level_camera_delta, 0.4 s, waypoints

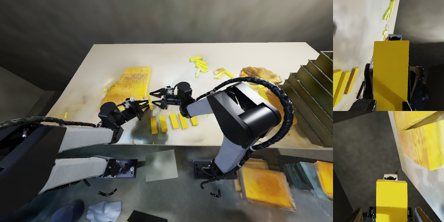R -83 435 305, -97 12 19, 7 96 -26, 60. L -102 429 266, 77 13 62, -7 -96 29, 28. Camera 571, -1 89 46, 100 1 0

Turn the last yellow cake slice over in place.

R494502500500498501501 L500496500501501500490
